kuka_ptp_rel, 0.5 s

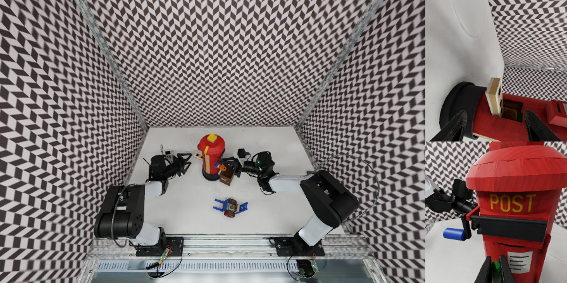R joints 29 102 42 60 -46 -1, 325 18 188, 25 97 -1, 97 -25 0, 11. L joints 1 91 30 41 45 -75, 379 199 119, 68 -69 -25, 18 -18 97, 65. Camera -44 66 797, 63 1 -78, 0 -100 -1

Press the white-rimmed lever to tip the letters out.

R: PTP_REL {A1 -1.85, A2 -1.27, A3 -1.92, A4 0.64, A5 -1.88, A6 0.00}
R: GRIP(6.1)
L: GRIP(66.1)
